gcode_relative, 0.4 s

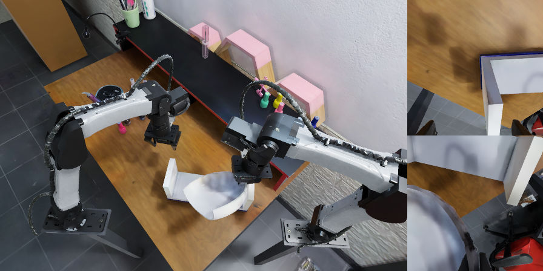R 93 -136 310, -9 16 -98, 9 -98 -17, 10. L 246 120 227, -8 1 -100, -16 -99 1, 70. Camera -174 -31 965, 54 2 -84, 5 -100 1

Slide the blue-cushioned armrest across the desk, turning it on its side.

T1 G91 G1 X-10.4 Y-13.7 Z0.0 A-0.9 B1.2 C-0.5 S0.0
T2 G91 G1 X-1.6 Y-15.1 Z-9.1 A0.3 B1.5 C-0.5 S69.5
